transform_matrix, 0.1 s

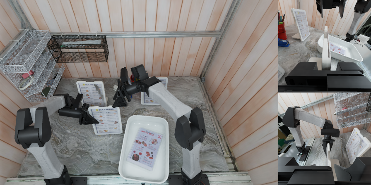R 329 57 252, -15 94 -31, 96 6 -28, 58. L 300 177 110, -3 -96 -28, -96 -5 29, 13. Camera -116 -65 877, 63 0 -78, -2 -100 -1
right matrix: 0.241 0.959 -0.149 0.329 0.341 0.060 0.938 0.057 0.909 -0.277 -0.313 0.252; gripper: 0.058
left matrix: 0.292 -0.956 -0.034 0.300 -0.281 -0.051 -0.958 0.177 0.914 0.289 -0.284 0.110; gripper: 0.013

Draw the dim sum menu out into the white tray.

right matrix: 0.263 0.955 -0.141 0.335 0.345 0.044 0.938 0.077 0.901 -0.295 -0.318 0.234; gripper: 0.056
left gripper: 0.000
